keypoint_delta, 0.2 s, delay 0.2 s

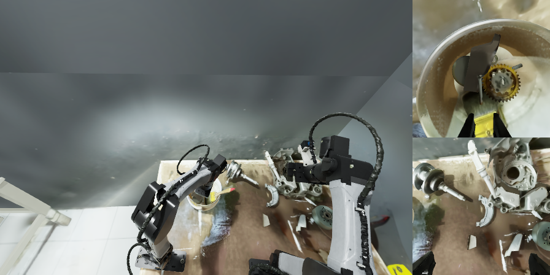R 368 541 323, 3 88 47, 100 1 -7, 93. L 8 752 353, -11 98 14, 35 -9 93, 21. Camera 854, 2 73 68, 100 -3 0

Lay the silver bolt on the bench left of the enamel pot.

L497502497489501489493498498
